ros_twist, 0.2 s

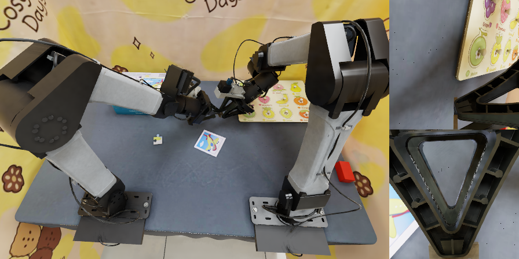R 305 -74 64, -24 69 -68, 95 31 -1, 28. L 294 -43 74, 26 -77 -58, 19 -55 81, 23. Camera -88 3 558, 54 4 -84, 5 -100 -1

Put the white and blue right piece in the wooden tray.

right_twist: {linear: {x: 0.000, y: 0.000, z: 0.000}, angular: {x: 0.00, y: 0.00, z: 0.00}}
right_gripper: {position: 0.017}
left_twist: {linear: {x: -0.002, y: -0.001, z: -0.002}, angular: {x: 0.00, y: 0.00, z: 0.00}}
left_gripper: {position: 0.015}
